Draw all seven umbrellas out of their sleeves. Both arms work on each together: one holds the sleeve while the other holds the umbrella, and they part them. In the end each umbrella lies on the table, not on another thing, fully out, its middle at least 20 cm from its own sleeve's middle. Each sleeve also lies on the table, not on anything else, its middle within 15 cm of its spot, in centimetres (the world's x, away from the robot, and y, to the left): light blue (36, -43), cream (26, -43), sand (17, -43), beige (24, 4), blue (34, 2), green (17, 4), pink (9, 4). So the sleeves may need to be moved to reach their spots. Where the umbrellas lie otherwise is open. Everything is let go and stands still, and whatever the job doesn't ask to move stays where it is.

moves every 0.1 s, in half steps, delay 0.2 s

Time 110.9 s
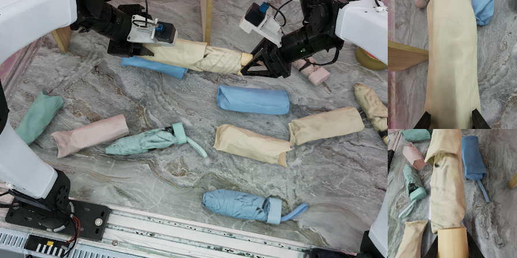C561 R525652369423563502523525594026 L480644380556578527480545413038

R515494505500506502490 L499504494496498491490
R515492505498506502490 L501500496498498492490
R515490505498506502490 L503500495498498492490
R513492504500506502490 L505500495498498490490
R513490504500506502490 L505500493498498490490
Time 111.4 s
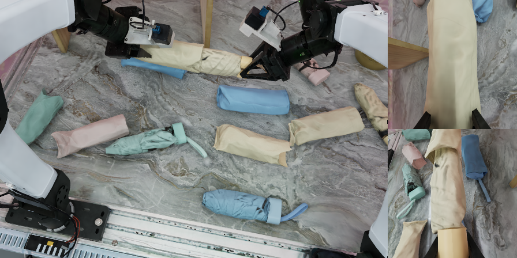C561 R525653368422563502523525594026 L478645380556578526480544412038

R511490504 L505498493496498493490
R507484507 L507492495498498492490
R506482509 L507490495499498494490
R506482509 L507490495499500494490
R505482507 L505490495
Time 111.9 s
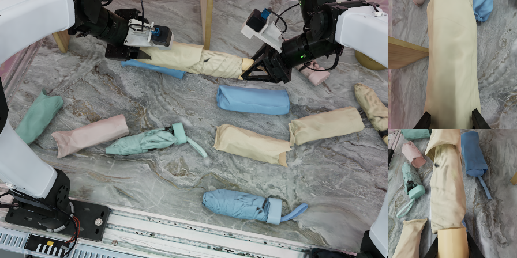C561 R526654368422563502523526594026 L478647380557578527481544412038

R504484507 L505490493
R503486506 L505492495
R501490506 L503496495
R501492506 L503498495
R501494506 L503500495
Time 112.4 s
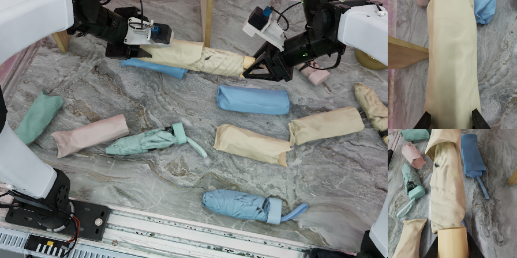C561 R526653368422563503524525594026 L478645380558576528483545412038

R501494506 L503500495
R515492501 L503500495
R530492496 L503500495
R547492491 L503500495
R559494488
R569498488 L494504501
R573500490 L491504504499496506490
R571500490 L489506504501496506490
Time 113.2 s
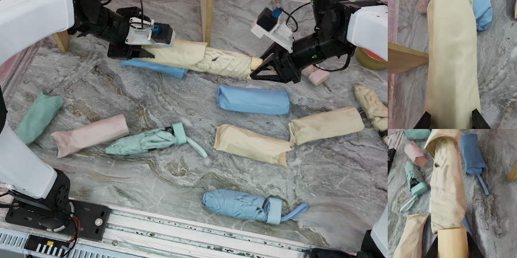C561 R531652366422562503523525594026 L480645379561575526482545412038

R563498490 L489506506501496506490
R553496492 L489506506504498507490
R536494495 L489506506504498507490
R515486493504496507490 L491506508505500507490
R471464485507486523490 L491514516504498509490
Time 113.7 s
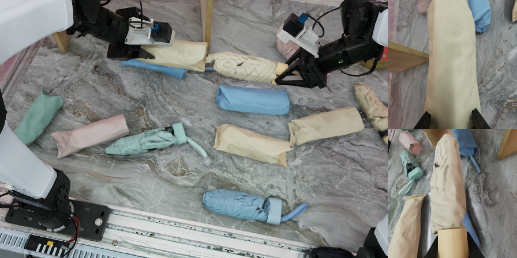C561 R548656366427568506531525592026 L480644378562575524484543411038

R447454480508478531490 L491518516504496509490
R448452482509478533490 L491518516502496508490
R450450483511478535490 L493516516501496506490
R453450487511480537490 L496514513
R449448490511482537490 L498508509
